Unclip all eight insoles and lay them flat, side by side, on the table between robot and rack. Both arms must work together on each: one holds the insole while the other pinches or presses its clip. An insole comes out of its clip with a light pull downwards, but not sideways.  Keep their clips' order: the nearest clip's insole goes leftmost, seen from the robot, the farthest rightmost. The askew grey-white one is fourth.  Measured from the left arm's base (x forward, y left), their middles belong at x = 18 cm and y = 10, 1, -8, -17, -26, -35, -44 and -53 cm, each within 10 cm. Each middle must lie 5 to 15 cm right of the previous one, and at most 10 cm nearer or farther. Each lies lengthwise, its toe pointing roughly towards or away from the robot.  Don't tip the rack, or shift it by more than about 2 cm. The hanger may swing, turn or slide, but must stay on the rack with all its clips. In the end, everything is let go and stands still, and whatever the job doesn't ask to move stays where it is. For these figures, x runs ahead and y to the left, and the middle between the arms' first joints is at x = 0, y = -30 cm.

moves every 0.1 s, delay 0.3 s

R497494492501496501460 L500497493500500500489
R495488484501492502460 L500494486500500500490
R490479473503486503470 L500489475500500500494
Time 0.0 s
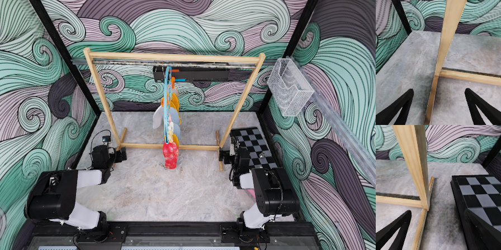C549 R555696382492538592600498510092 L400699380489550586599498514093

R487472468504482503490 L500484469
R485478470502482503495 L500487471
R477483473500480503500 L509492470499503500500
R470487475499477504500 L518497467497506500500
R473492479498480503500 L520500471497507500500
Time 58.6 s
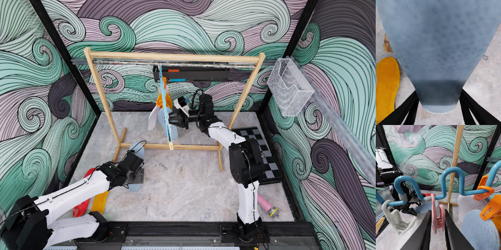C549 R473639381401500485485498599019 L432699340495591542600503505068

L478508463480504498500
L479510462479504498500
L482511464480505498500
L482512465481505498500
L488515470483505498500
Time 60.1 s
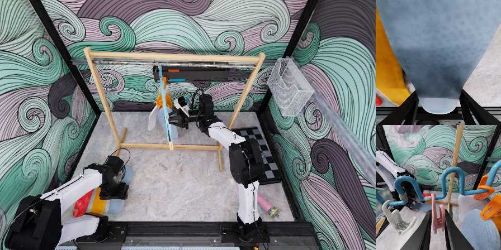C549 R473639381401501485485498599019 L416713319499600495600501501068

L501500495
L500499495
L500499495
L500499494
L500499494
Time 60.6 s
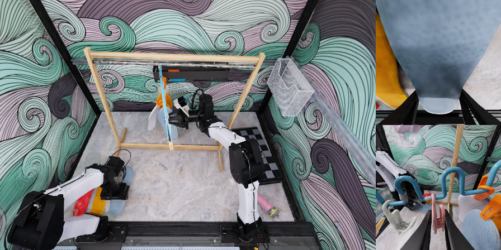C549 R473639381401501485485498599019 L416715319500600493600500501068

L500499494
L500498494
L500498494
L500498494
L500498494
L500498494
L500499494
L500498494
L500498495
L499499495
L500499496
L500499496
L500499496
L500499496
L500499496
L500499496
L500499497
hold
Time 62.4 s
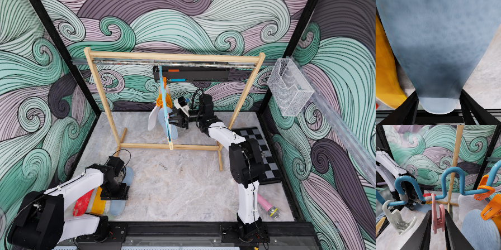C549 R473639381401501485485498599019 L416715318500600493600500501068

hold
hold
hold
hold
hold
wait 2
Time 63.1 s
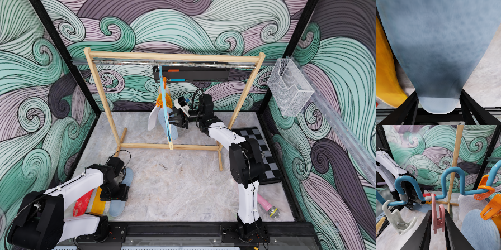C549 R473639381401501485485498599019 L416715317500600491600500501068

hold
R500500502500500500524 L503493501502500500523
R499500504500500500524 L507486502504500500523
R499500505501500500514 L509475507511498500514
R499499505 L509467513517497500500
R501498506 L515468525523495500500
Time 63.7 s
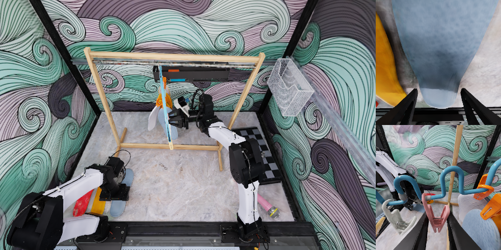C549 R473639381401501485485499599035 L416714317500600492600500501084

R504497506 L519474534525494500500
R503497505503500501500 L514485528517494501500
R508497505503500501500 L516487536519492501500
R512497506503500501500 L521485543523492501500
R512497506503500501500 L520486541522494500500
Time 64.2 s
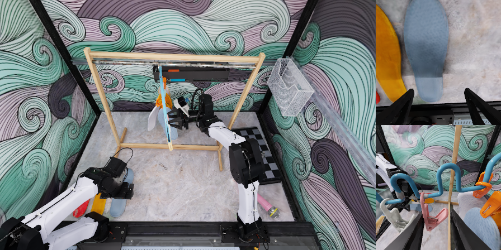C549 R473640381401501485485501599042 L423705321502599512600498499091

R515497506503500501500 L522484546524493499500
R516497505503500501500 L523482550527492499500
R514498504503499501500 L522484544523494499500
R512496509503500501500 L525482547525493498500
R509495514 L526480550528492498500
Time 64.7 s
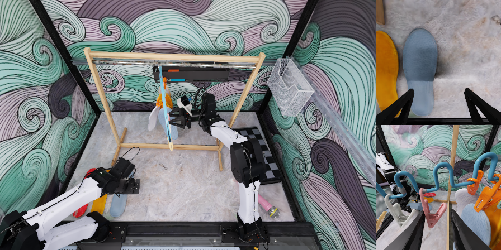C549 R477640383401501486486501599042 L429704329500595530600500503091

R507495514 L524481544525493498500
R504495520 L526479547527493497500
R502498524 L528478550529493497500
R501500522500500500500 L525480544525494497500
R501500523 L528478544527493497500
